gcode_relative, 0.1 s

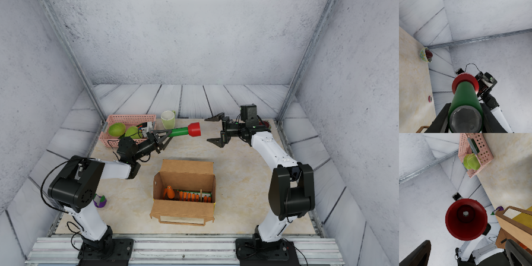R 398 -97 281, 26 92 -29, -49 -13 -86, 88. L 398 71 255, 52 -84 16, -19 6 98, 34. Camera -145 -56 875, 66 0 -75, 0 -100 1

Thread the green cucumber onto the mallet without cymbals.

T1 G91 G1 X0.0 Y0.0 Z0.0 A0.0 B0.0 C0.0 S88.3
T2 G91 G1 X0.0 Y0.0 Z0.0 A-0.2 B-0.1 C-0.2 S29.3
